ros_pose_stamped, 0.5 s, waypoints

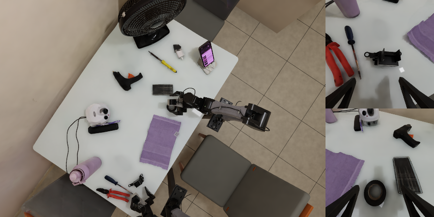R 304 -223 77, 71 35 -61, 45 -89 2, 91. L 219 344 53, 64 -30 -70, -43 -90 -2, 91. Camera 308 -123 1227, 3 -4 -100, -88 -47 0
right_pose: {position: {x: 0.3040, y: -0.2227, z: 0.0765}, orientation: {x: -0.871, y: -0.212, z: -0.432, w: 0.096}}
right_gripper: {position: 0.0913}
left_pose: {position: {x: 0.2193, y: 0.3444, z: 0.0532}, orientation: {x: 0.899, y: -0.209, z: 0.377, w: 0.078}}
left_gripper: {position: 0.0914}

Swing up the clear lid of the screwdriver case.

right_pose: {position: {x: 0.3411, y: -0.2781, z: 0.0740}, orientation: {x: -0.845, y: -0.212, z: -0.475, w: 0.123}}
right_gripper: {position: 0.0917}
left_pose: {position: {x: 0.1855, y: 0.3606, z: 0.1157}, orientation: {x: 0.893, y: -0.237, z: 0.367, w: 0.102}}
left_gripper: {position: 0.0916}
